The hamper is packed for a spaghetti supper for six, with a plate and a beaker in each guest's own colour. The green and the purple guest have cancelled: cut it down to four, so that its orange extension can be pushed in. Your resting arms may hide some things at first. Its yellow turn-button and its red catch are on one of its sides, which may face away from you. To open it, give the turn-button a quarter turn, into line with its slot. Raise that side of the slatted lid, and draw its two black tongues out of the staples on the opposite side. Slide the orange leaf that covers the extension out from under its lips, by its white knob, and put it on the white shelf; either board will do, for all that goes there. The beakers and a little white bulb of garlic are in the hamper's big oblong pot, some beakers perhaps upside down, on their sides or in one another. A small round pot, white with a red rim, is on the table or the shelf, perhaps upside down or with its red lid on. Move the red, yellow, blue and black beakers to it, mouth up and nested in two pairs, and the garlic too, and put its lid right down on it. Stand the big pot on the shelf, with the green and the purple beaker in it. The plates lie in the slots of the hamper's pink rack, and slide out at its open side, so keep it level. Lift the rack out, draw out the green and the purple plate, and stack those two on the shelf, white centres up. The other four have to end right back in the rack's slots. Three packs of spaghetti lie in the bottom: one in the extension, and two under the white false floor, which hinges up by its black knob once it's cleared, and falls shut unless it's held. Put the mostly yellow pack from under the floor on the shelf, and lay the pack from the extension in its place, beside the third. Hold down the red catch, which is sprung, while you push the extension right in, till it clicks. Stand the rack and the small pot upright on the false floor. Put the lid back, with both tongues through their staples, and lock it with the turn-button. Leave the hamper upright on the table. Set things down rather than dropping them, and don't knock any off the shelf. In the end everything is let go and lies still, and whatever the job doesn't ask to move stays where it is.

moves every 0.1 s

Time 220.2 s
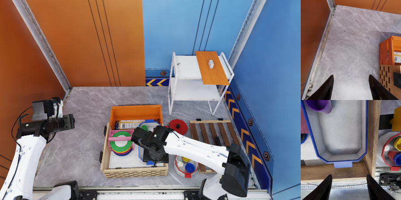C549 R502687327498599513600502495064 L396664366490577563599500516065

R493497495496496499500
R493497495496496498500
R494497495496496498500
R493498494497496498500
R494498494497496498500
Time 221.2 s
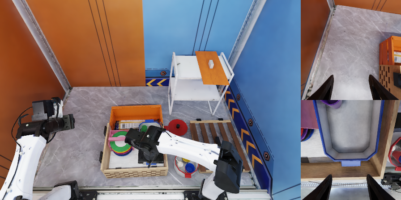C549 R497687326499599510600501499064 L396664366490577563599500516065

R500497496497497498500
R501496496497498499500
R501496497497498499500
R501497496497498499500
R501497497
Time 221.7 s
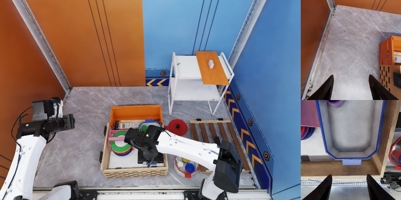C549 R497686325499600509600501501064 L396664366490577563599500516065

R502499498
hold
hold
hold
hold
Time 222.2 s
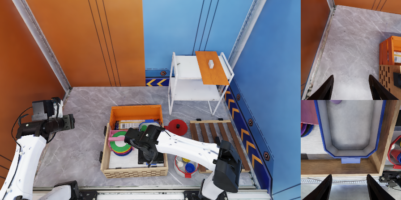C549 R497686324500600507600500502064 L396664366490577563599500516065

hold
R495506504502500502500
R491513506503500504500
R493518505502500504500
R497523504
R499522502
R499520502
